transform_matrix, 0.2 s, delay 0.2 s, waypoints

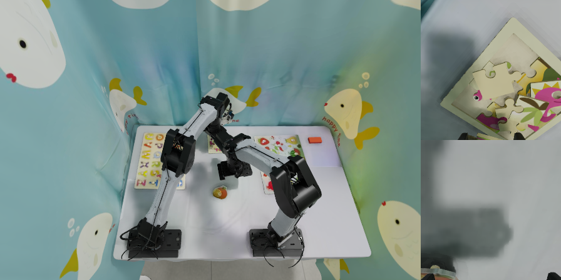R 238 -81 62, -3 -5 -100, 14 -99 5, 83. L 441 0 50, 6 -2 -100, -75 -66 -3, 36. Camera -115 18 930, 52 0 -85, -1 -100 0
right matrix: 0.989 0.144 -0.034 0.238 0.142 -0.989 -0.052 -0.081 -0.041 0.047 -0.998 0.062; gripper: 0.083
left matrix: 0.662 -0.747 0.059 0.441 -0.748 -0.664 -0.022 0.000 0.055 -0.029 -0.998 0.050; gripper: 0.036

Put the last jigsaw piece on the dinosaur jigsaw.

right matrix: 0.999 0.032 -0.010 0.208 0.031 -0.997 -0.073 -0.046 -0.012 0.072 -0.997 0.070
left matrix: 0.653 -0.756 0.042 0.442 -0.756 -0.655 -0.023 -0.003 0.045 -0.016 -0.999 0.028; gripper: 0.030
